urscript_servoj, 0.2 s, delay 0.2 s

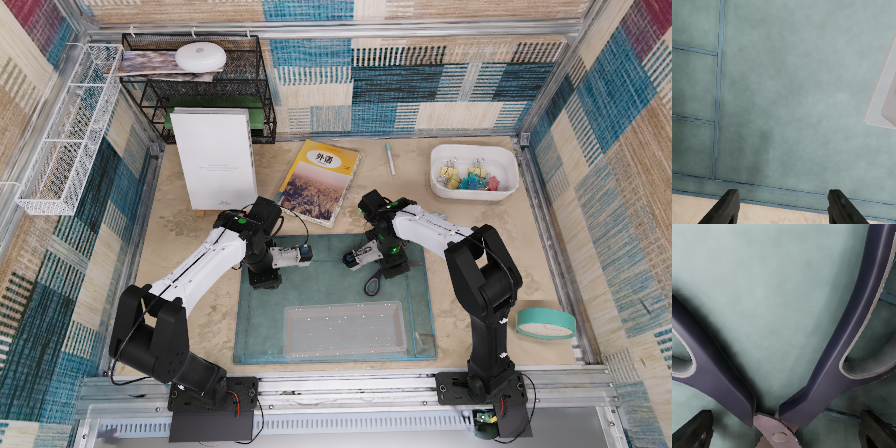R joints 32 117 80 -52 1 -77, 319 -111 16, 0 1 -100, 95 32 0, 87. L joints -24 90 64 -60 6 55, 256 174 93, 1 -12 -99, -98 -19 2, 53. Camera -87 11 997, 47 1 -88, -2 -100 -2
servoj([0.5519, 2.0359, 1.3965, -0.9150, 0.0120, -1.3389]) # right
rq_move(3) # right
servoj([-0.4111, 1.5785, 1.1253, -1.0411, 0.1056, 0.9621]) # left
rq_move(102) # left

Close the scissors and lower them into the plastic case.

servoj([0.5553, 2.0353, 1.3913, -0.9182, 0.0101, -1.3379]) # right
rq_move(118) # right
rq_move(100) # left
